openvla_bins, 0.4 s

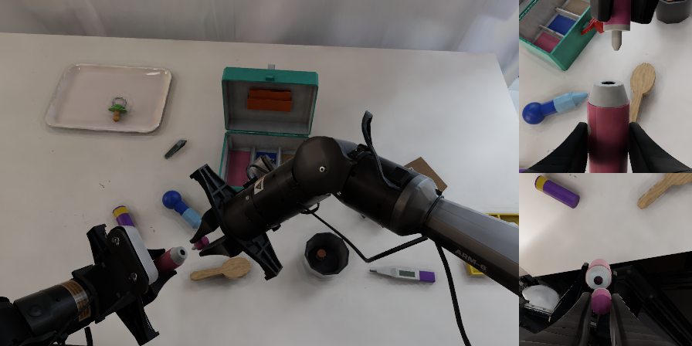R -75 94 519, -67 46 58, 59 81 3, 14. L -145 137 555, 49 -10 86, 50 84 -19, 29. Camera 693, 1 -50 -87

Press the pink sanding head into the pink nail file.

126 129 129 128 128 128 0 128 128 128 128 128 128 0
